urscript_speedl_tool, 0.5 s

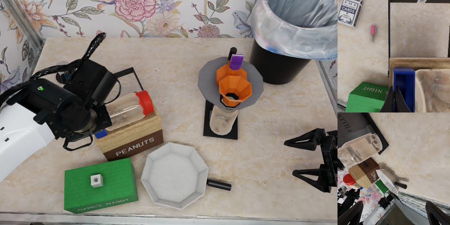R 306 589 206, -73 62 29, 35 70 -62, 92. L -207 528 282, -18 90 39, 91 0 41, 3. Camera 710, -2 86 51, 100 2 0

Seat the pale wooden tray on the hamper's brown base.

speedl(in_tool([0.000, 0.000, 0.000, 0.00, 0.00, 0.00]), a=5) # right
rq_move(5) # right
speedl(in_tool([0.002, -0.001, -0.001, 0.00, 0.02, 0.01]), a=5) # left
rq_move(215) # left
